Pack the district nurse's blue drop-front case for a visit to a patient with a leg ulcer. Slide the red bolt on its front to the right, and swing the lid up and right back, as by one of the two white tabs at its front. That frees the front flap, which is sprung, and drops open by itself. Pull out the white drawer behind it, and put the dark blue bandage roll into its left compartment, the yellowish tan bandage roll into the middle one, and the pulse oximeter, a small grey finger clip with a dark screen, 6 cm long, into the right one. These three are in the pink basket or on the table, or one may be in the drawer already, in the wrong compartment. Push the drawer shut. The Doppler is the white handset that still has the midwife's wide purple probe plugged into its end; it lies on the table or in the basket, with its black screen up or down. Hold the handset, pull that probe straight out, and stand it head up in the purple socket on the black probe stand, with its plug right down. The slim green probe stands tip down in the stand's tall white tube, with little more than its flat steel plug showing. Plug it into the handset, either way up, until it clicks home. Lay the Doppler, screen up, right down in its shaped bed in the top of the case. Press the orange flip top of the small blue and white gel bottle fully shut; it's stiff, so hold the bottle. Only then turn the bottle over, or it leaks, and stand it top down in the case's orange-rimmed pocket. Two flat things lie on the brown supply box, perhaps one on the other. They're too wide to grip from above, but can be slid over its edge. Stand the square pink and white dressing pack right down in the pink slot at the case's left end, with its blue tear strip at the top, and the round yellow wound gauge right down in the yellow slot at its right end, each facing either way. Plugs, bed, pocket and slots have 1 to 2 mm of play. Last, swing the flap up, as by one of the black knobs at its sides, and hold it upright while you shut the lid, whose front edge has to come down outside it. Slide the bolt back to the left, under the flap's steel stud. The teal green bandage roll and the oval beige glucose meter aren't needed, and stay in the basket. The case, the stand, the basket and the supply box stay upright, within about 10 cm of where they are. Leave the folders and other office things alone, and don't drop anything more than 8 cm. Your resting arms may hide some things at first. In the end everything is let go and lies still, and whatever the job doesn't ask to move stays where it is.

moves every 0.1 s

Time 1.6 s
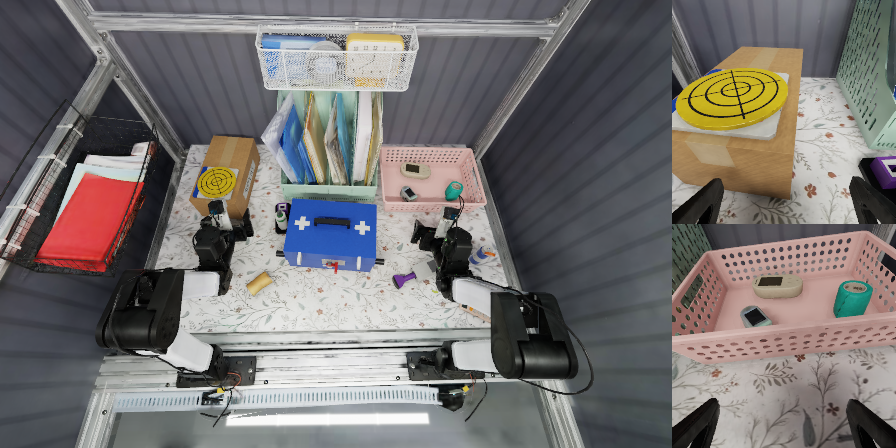C562 R579693353502543590599510492092 L425687360495525597600500505092

L500488492500500500460
L499477484500500500460
L507461471499500500466
L515453464498501500487
L525467462495501500493
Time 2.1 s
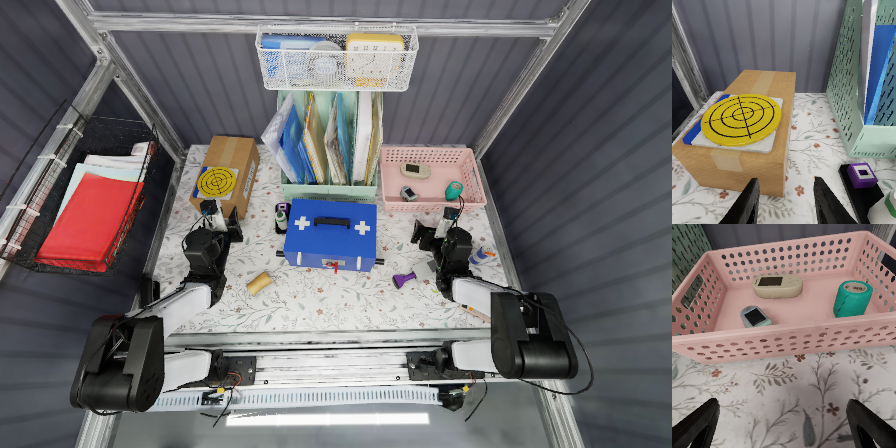C562 R579693353502543590599510492092 L428670352497520598600499503041

L527490463490501501500
L526510465485499501500
L514518474486497501500
L514511473488497501500
L515504472490496501500
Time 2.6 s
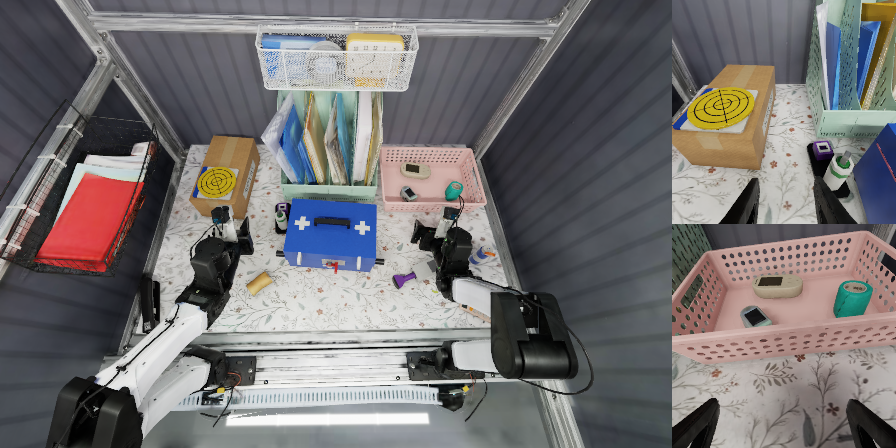C562 R579693353502543590599510492092 L440667341501529596600500499041

L522496468492497501500
L515493477495497500500
L513491479495495500500
L515492478495495500500
L524488473495496500500
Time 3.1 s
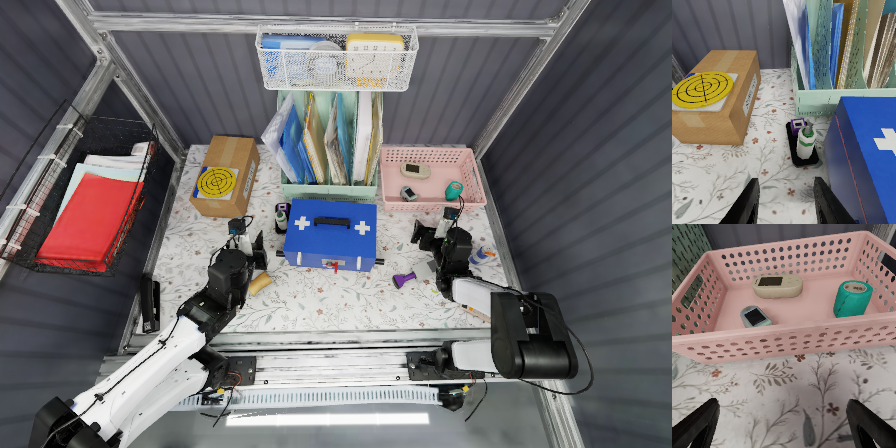C562 R579693353502543590599510492092 L452666331504536593600501495041

L515488479497496500500
L512491480496494500500
L514495479495494501500
L524494475495495501500
L517494481497495500500
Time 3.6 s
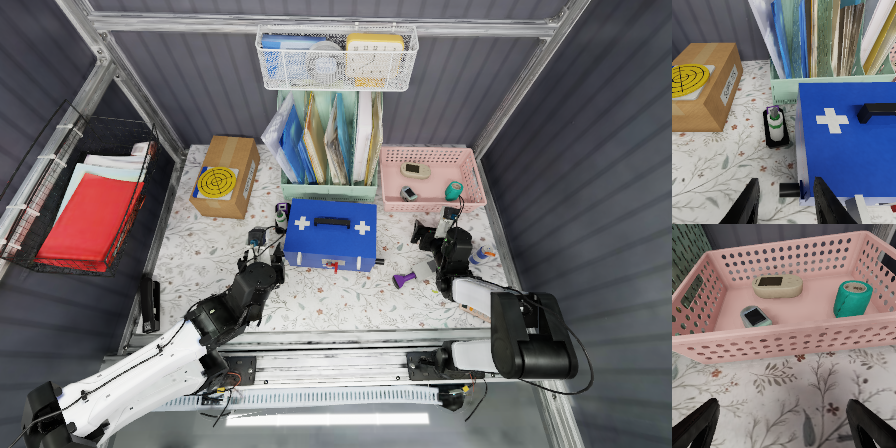C562 R579693353502543590599510492092 L465663321507541591600501492041

L515499483496493501500
L516502482496493501500
L526502480496495501500
L519500484497495500500
L517503486498494500500
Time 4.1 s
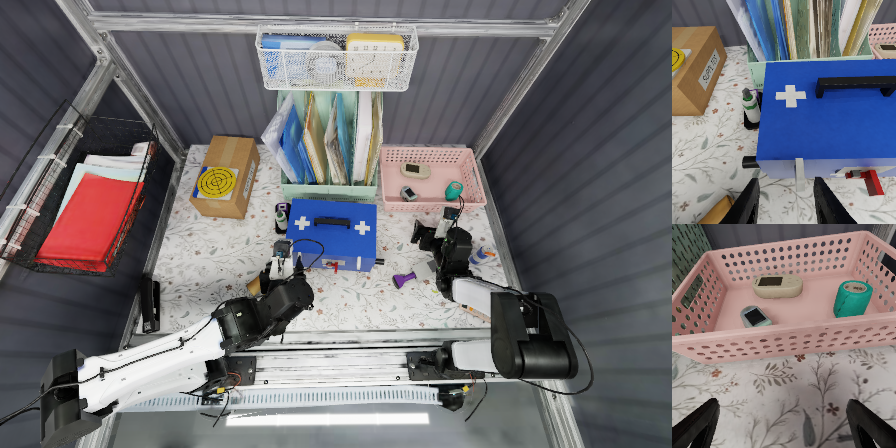C562 R579693353502543590599510492092 L476665314506548588600502492041

L519506486498494500500
L527509484497496500500
L520507487498496500500
L519507489498496499500
L521508489498496500500
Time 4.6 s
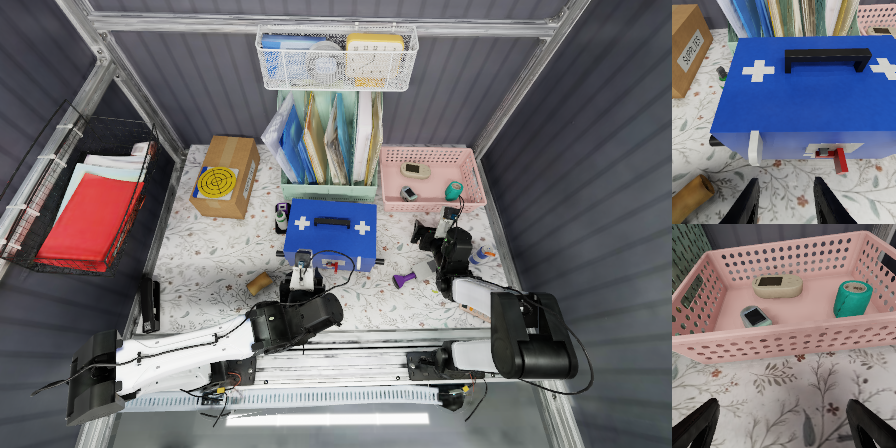C562 R579693353502543590599510492092 L487670308506552585600502492041

L528511487498497500500
L522509489498497501500
L517507491499497501500
L513504494499497500500
L514504494
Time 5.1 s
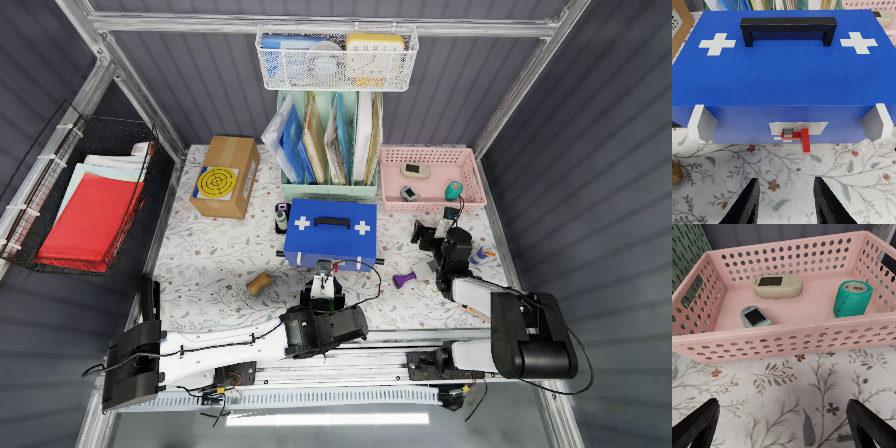C562 R579693353502543590599510492092 L498676304506557582600501492041

L511504494500498501500
L509503495
L507502496500499502500
L506501497
L505501497
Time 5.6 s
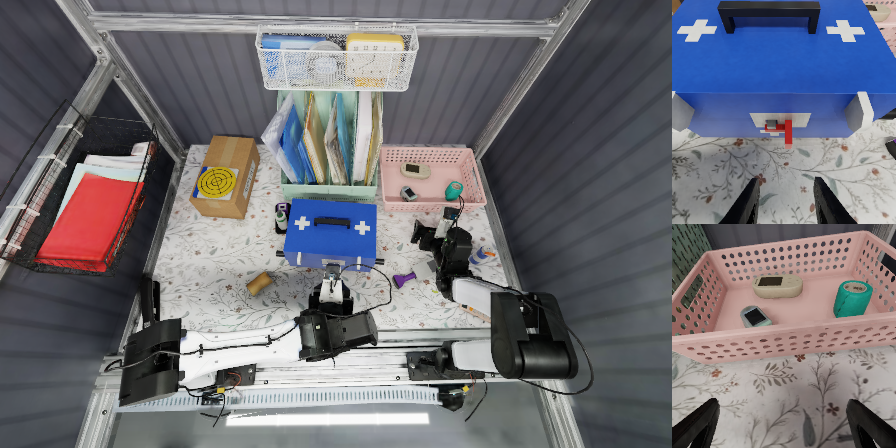C562 R579693353502543590599510492092 L503678302506558581600500492041

L505501496500499502500
L505502496
L503500497500499502500
L501500498
L499499499
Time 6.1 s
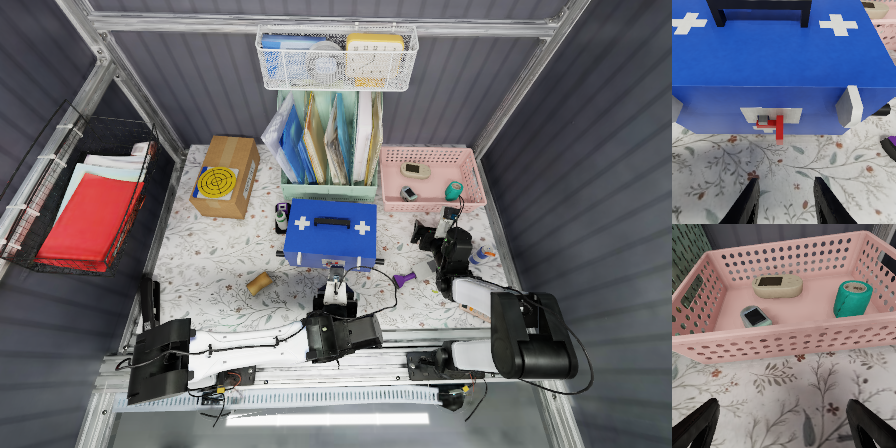C562 R579693353502543590599510492092 L505679301506558581600499493041

L499499499
L498499499500500503500
L498499499500500503500
L499499499
hold
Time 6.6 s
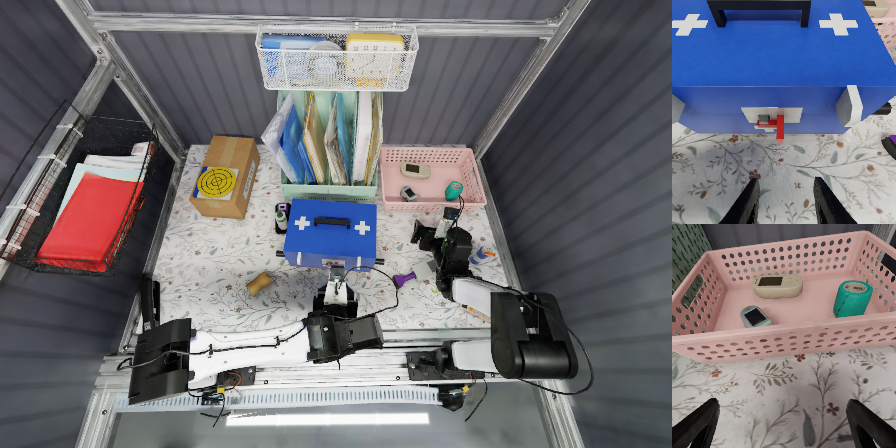C562 R579693353502543590599510492092 L505679300506559581600501493041

hold
hold
hold
hold
hold
L501504510
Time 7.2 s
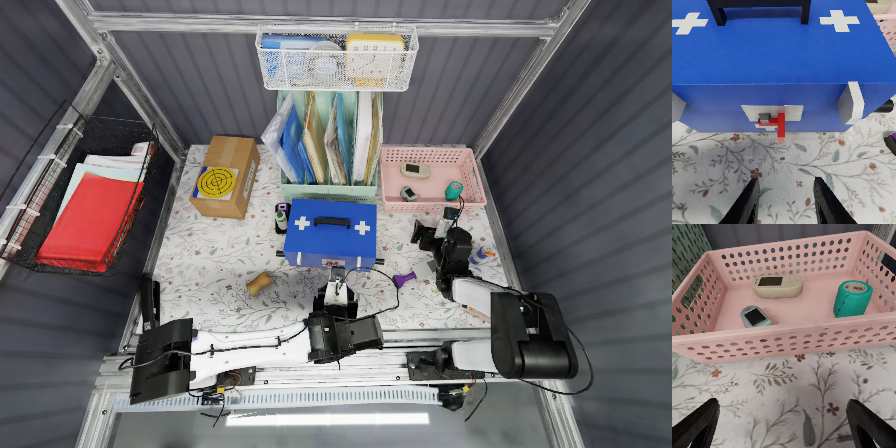C562 R579693353502543590599510492092 L505679300505559581600502493041

L502509519
L501515526
L498521529
L498524525
L501522521499503501500
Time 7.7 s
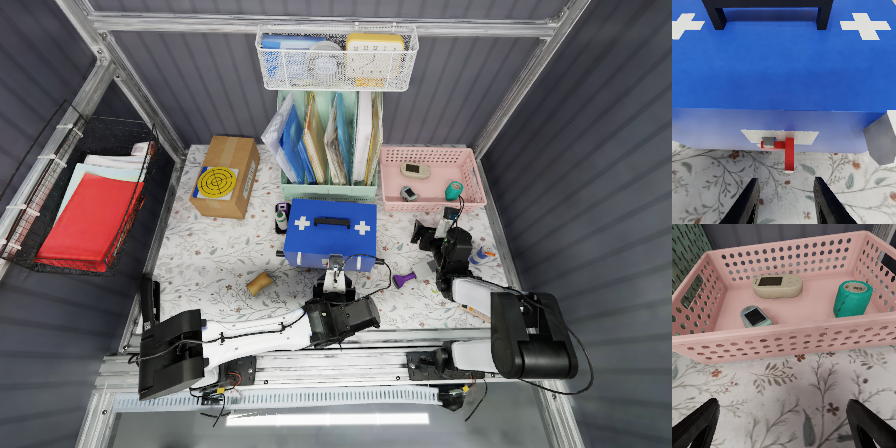C562 R579693353502543590599510492092 L503684310502558582600502496041

L507517516499503500500
L510515513499503499500
L515511507499503499500
L517507503499503499500
L515503502499503499500
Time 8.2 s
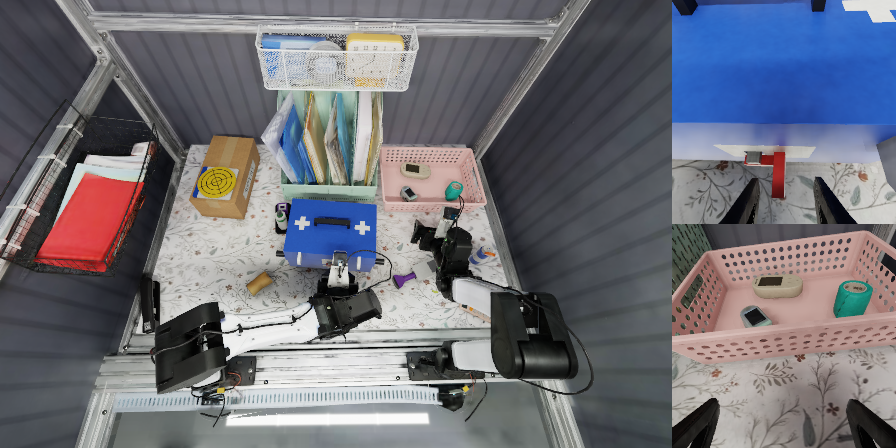C562 R579693353502543590599510492092 L506689313502558581600504495041

L515499502499502498500
L514500500
L515501499
L512503498
L511503498
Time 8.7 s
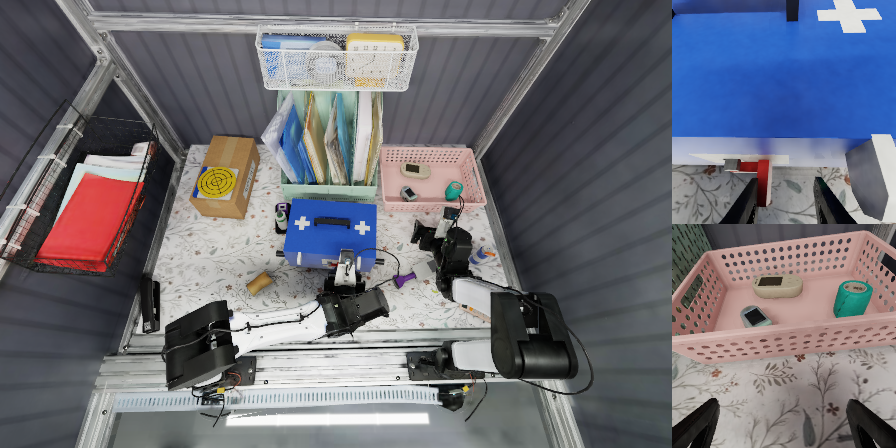C562 R579693353502543590599510492092 L510688314503558582600504494041

L512502498
L512502498
L510502498
L507502498
L505502498
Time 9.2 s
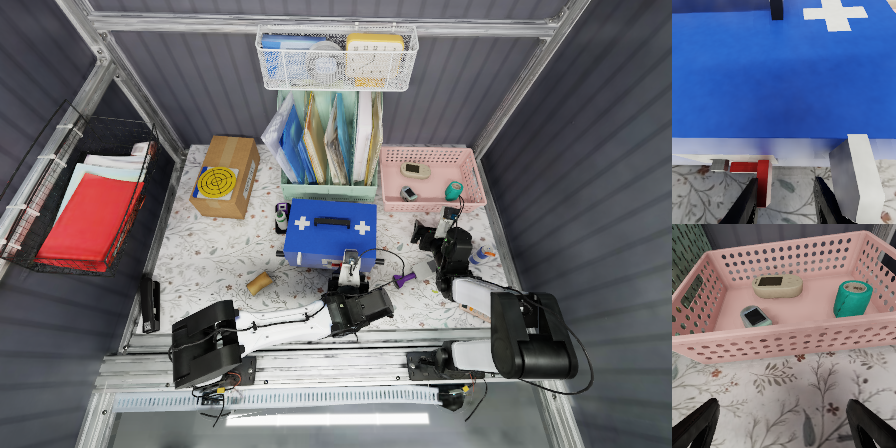C562 R579693353502543590599510492092 L512688314503558581600504494041

L505502498
L504502498
L504501499
L503500499
L503500500
L503500500
L503500500
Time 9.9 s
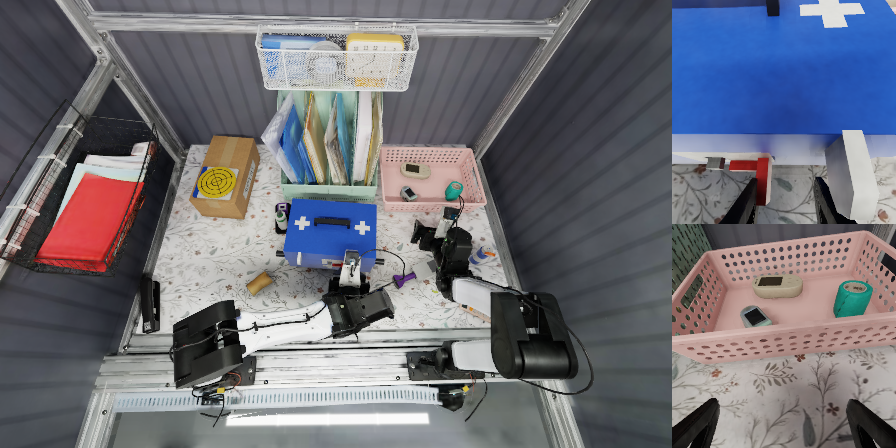C562 R579693353502543590599510492092 L513688313504558581600503493041

hold
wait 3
L495495491501500499500
L491489483501501498500
L481483477502501498500
L472477475502501498500
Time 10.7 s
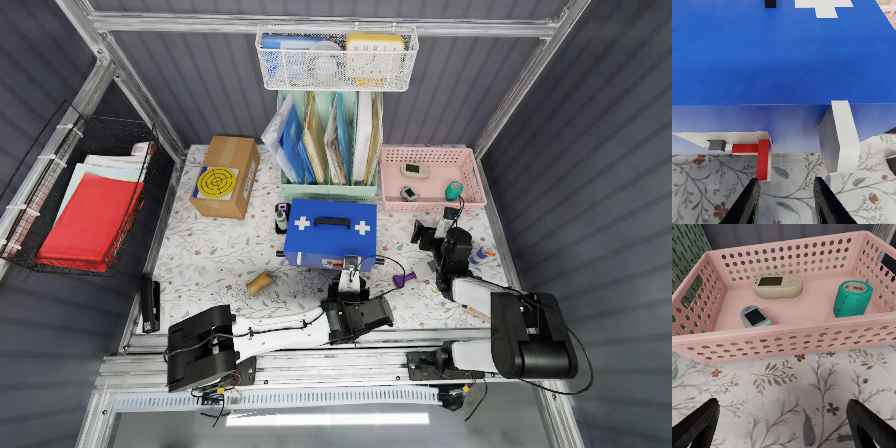C562 R579693353502543590599510492092 L513687308507558581600500491041

L459474486
L448477497502497501500
L448484503502497503500
L446487505501497505500
L446488505501498506500
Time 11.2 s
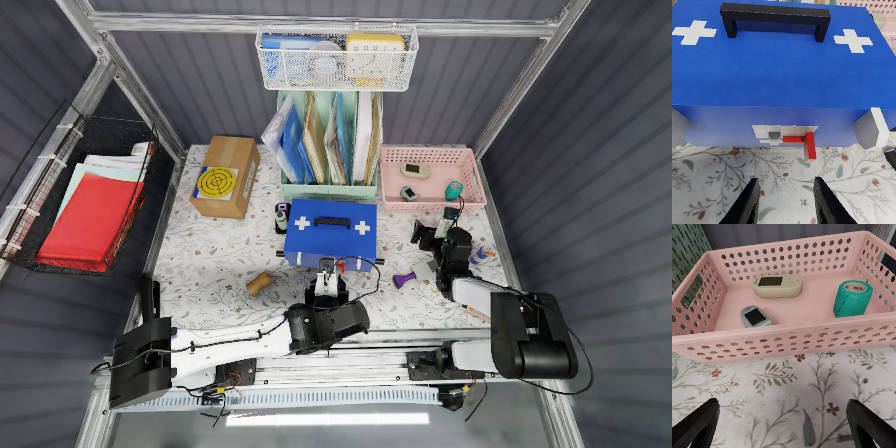C562 R579693353502543590599510492092 L500678306510557582599494492041

L449489504501499506500
L449489505501500506500
L452491507500500507500
L456495506500500508500
L468503510500500508500
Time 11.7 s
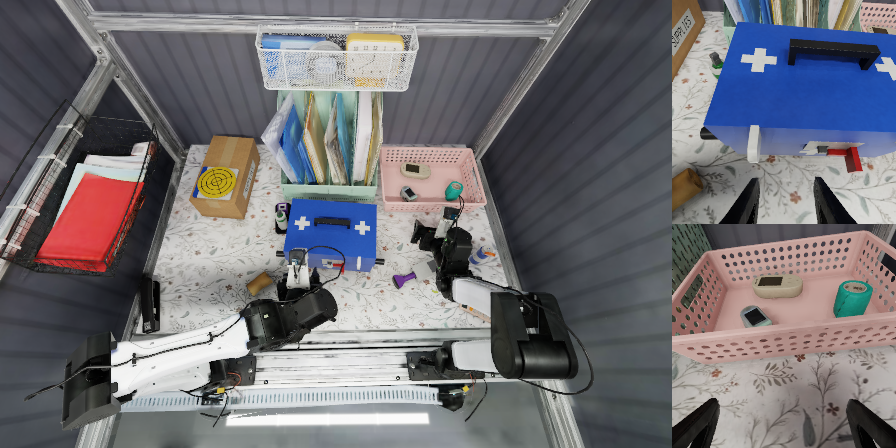C562 R579693353502543590599510492092 L485672309510556582600493493041

L478510512500501508500
L484514515499501507500
L489510512500501505500
L492509509501501504500
L493510507501501504500
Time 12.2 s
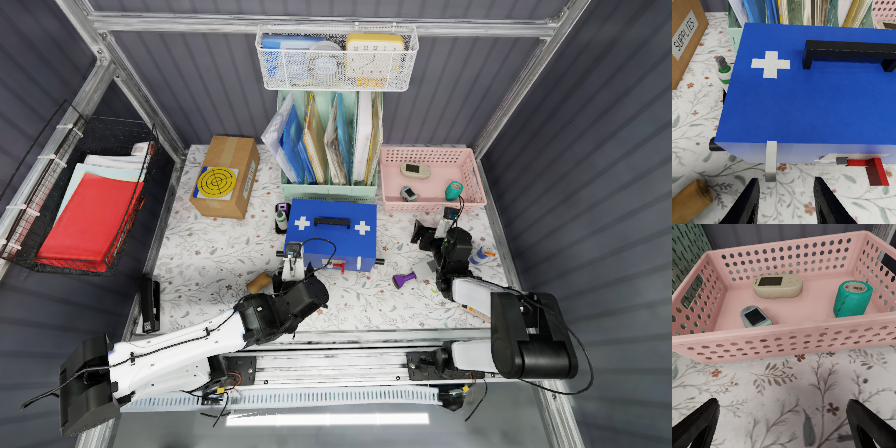C562 R579693353502543590599510492092 L482674313509557582600496492041

L491511508500500504500
L490511509500500504500
L490510508500500504500
L491511507501500504500
L491509505501500504500
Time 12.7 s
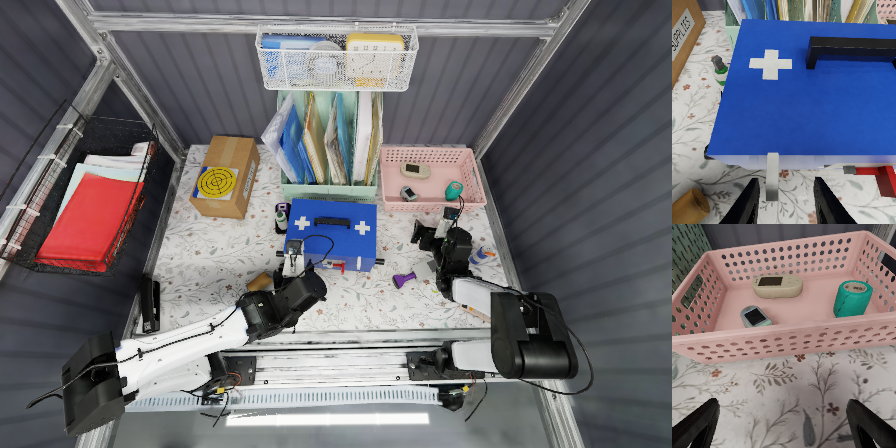C562 R579693353502543590599510492092 L482677316509557582600496492041

L491507503501499503500
L491505502500499503500
L491504501500499503500
L490505501500499504500
L490504501500499504500
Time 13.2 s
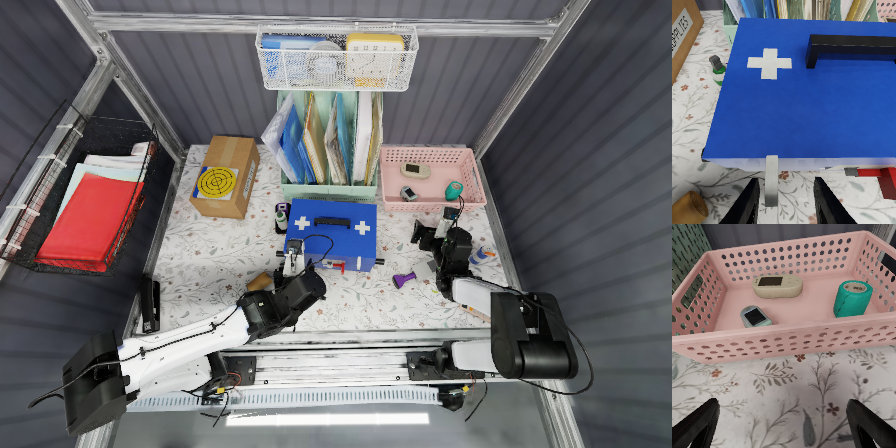C562 R579693353502543590599510492092 L482678316509557582600497491041

L491504500500499503500
L493502500
L495500500
L497497500
L499496500
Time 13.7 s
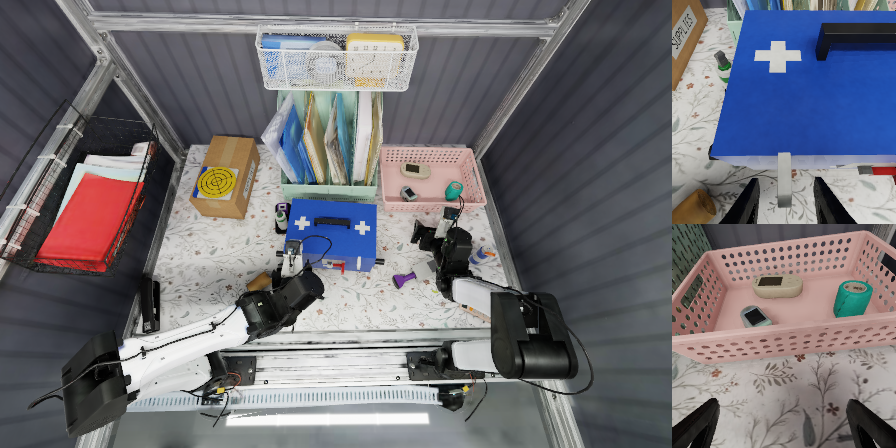C562 R579693353502543590599510492092 L480679316508558581600499491041

L499497500
hold
hold
hold
hold
L500500500500499500495
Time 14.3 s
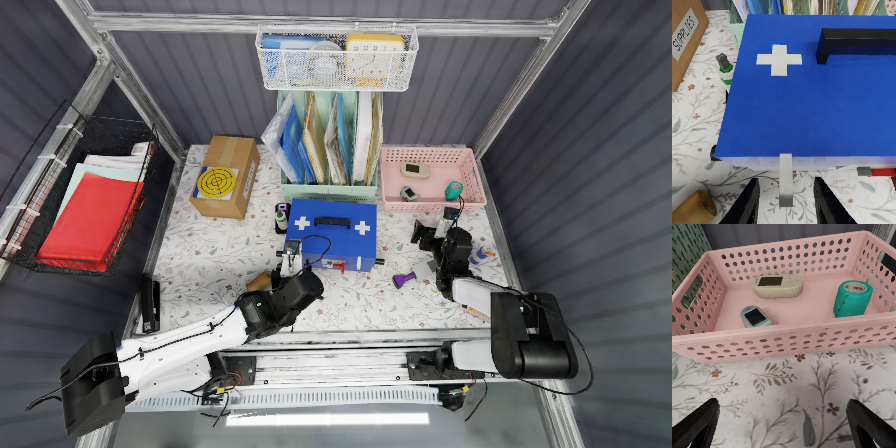C562 R579693353502543590599510492092 L480679317507557582600499492041

L500500500500500500495
L500500500500500500494
L500500500500500500494
L500500500500500500494
L500500500500500500494
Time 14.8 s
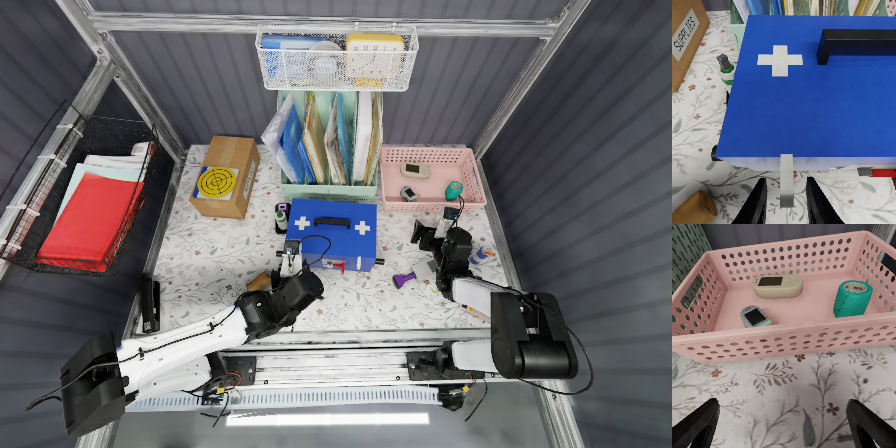C562 R579693353502543590599510492092 L480679317507557582600499492029

L500500500500500500494
L500500500500500500494
L500500500500500500494
L500500500500500500494
L500500500500500500494
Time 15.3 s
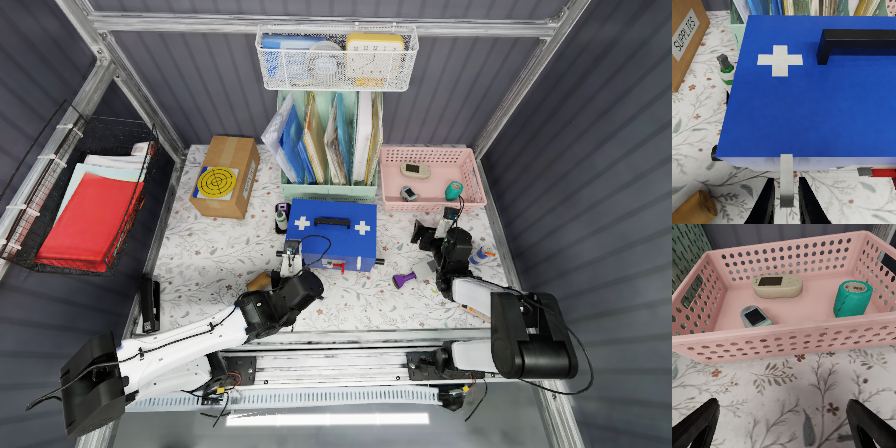C562 R579693353502543590599510492092 L480679317507557582600499492019

L500500500500500500494
L500500500500500500494
L500500500500500500495
L500500500500500500495
L500500500500500500495
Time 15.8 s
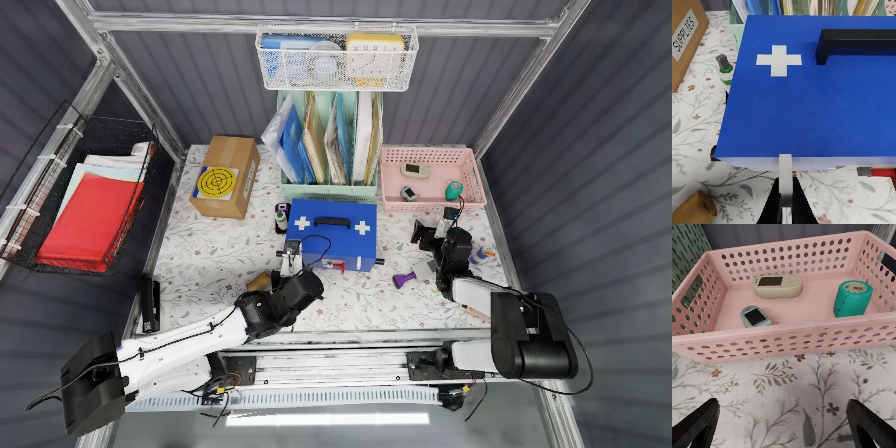C562 R579693353502543590599510492092 L480679317508557582600499492008

L500500500500500500495
L500500500500499500495
L500500500500499500495
L500500500500499500507
hold
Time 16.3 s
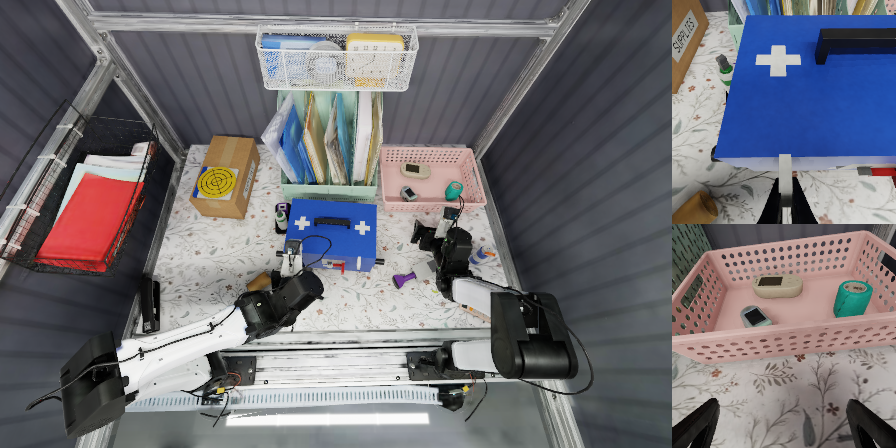C562 R579693353502543590599510492092 L480679317507557582600500491008

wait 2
L499500500
L498501500
L498495502
L497490503
L498483504
L498476506501499500500
L498463511
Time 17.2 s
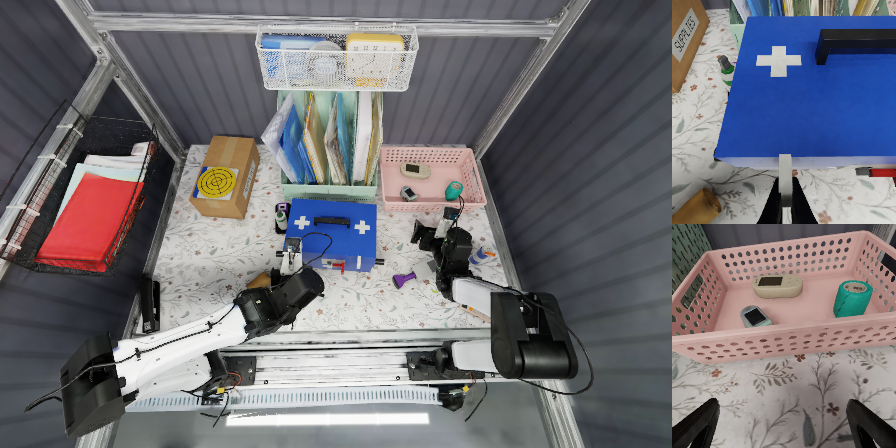C562 R579693353502543590599510492092 L480677317507560580600500491008

L499452515504499500500
L499442521505499500500
L500437527507499499500
L501437533507499499500
L501441537507499499500
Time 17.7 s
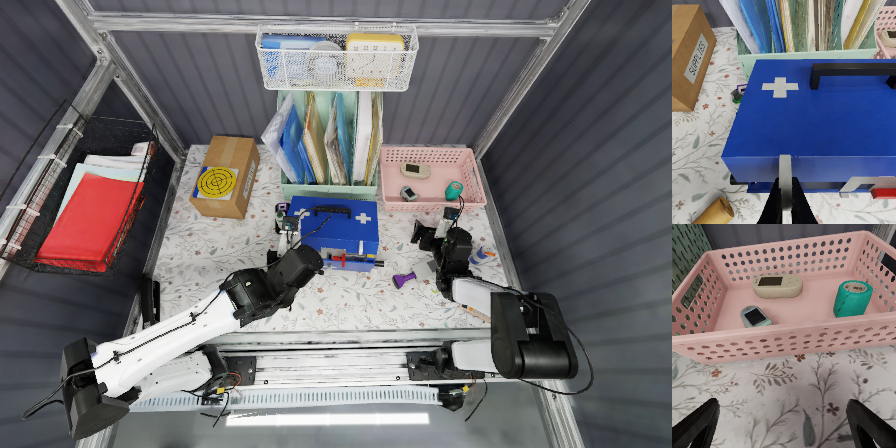C562 R579693353502543590599510492092 L480662322506561579600500492008

L502447541507499499500
L502450544507500499500
L503454548507500499500
L503457551507500499500
L503464553507500499500
